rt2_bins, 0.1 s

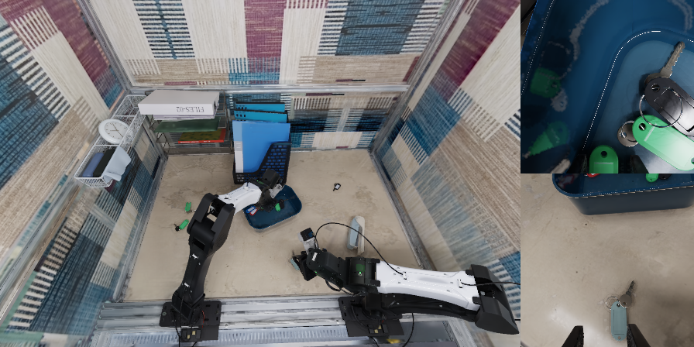R 148 -72 108, 53 45 -72, 46 -87 -20, 34. L 419 23 20, 32 -19 -93, -72 -69 -10, 34. Camera -96 68 892, 62 -1 -78, -3 -100 -1

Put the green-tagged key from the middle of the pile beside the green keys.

0 128 128 128 128 128 128 160 128 128 128 128 128 128 161
